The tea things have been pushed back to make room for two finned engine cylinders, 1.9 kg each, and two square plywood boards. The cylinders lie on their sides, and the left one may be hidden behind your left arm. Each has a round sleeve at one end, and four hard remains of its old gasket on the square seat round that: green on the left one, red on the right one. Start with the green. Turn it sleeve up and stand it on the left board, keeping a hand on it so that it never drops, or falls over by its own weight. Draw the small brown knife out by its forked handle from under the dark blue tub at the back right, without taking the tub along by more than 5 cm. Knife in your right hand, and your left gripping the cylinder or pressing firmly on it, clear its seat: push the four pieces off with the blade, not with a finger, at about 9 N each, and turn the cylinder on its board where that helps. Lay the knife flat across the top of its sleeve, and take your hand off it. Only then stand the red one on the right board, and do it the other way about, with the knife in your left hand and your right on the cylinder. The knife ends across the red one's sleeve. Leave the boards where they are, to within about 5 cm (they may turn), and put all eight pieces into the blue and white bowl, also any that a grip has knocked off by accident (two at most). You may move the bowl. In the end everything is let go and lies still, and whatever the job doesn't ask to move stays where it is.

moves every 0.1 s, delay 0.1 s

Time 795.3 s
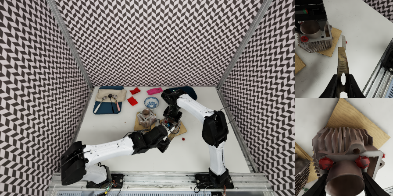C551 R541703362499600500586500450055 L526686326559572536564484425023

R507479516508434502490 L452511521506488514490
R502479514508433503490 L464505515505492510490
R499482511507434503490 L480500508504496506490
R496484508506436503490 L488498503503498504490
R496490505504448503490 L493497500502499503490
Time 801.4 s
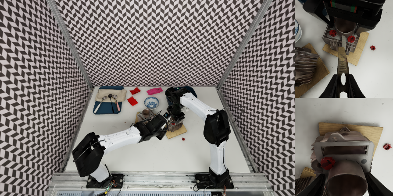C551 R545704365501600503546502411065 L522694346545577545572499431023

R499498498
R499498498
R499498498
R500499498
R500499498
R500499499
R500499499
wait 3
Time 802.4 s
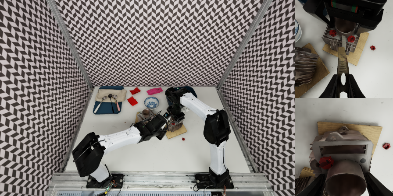C551 R544704364501600502546501411065 L522694346545577545572499431023

R500499500501500500477 L499507499501500500490
R500499500501500500477 L499513499502500498490
R500499500500500500487 L500516496501501499490
R501499500500500500488 L502513494500503500490
R501499500500500500488 L507510486497506500490
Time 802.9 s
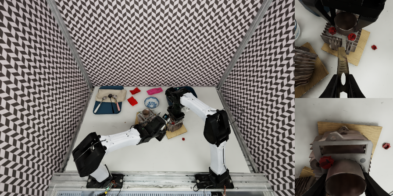C551 R544704364501600502546502411055 L522697345546576546572498431023

L512508480495508500490
L523505468493515496490
L535501455491523493490
L546496438488532489490
L558491422485541485490
L560489417485544484490
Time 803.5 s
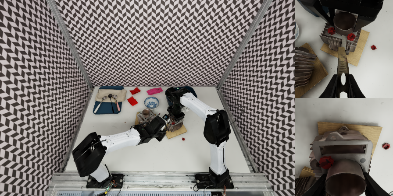C551 R545704364501600502546501411055 L525697343550575543568496427023

L549488429487537485490
R499493502502498501490 L520485467494518491490
R498487504504495502490 L505482489498506495490
R497484505505482502490 L491476499502497499490
R497480506507470503490 L479468505505490501490
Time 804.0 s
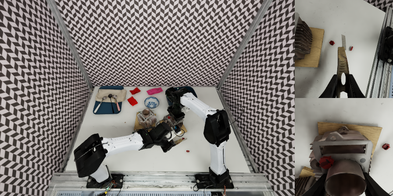C551 R545704365501600502547501412055 L537696323568572512539478410023

R497479507507456502490 L468470518508482504490
R497479507507448502490 L460479529510475506490
R497479507507442502490 L457493535509471509490
R497479507507440502490 L454502538508469511490
R497479508507439502490 L461504531506474510490
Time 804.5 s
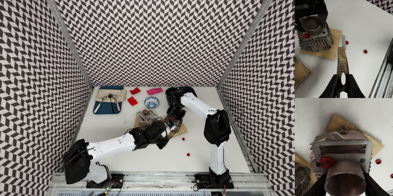C551 R546704365499600502580502440055 L528688328562573530554488417023

R496479508507438502490 L469501523506480507490
R496480508507438502490 L479497514504487503490
R495480508507437502490 L486495509503491501490
R496483507506439502490 L491494506502494500490
R496486507505441502490 L494493504502495500490
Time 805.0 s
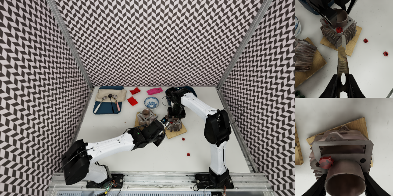C551 R547704367498600500599502513055 L519691336547576545571498429023

R497491505503454502490 L494494503501496499490
R497496504502465501490 L495494503501496499490
R497496504502478501529 L496494502501497499490
R497496504502486502529 L497496502
R497496505502491502519 L498498501
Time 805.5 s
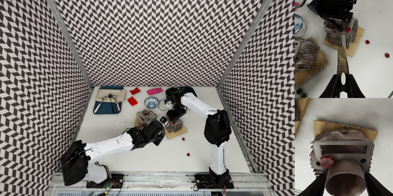C551 R547703367498600498584503555073 L517689336546575547573498432023

R497498505502495501500
R496501504501497501500
R496501504
R497493504 L501498500
R497485503500499500500 L501499500
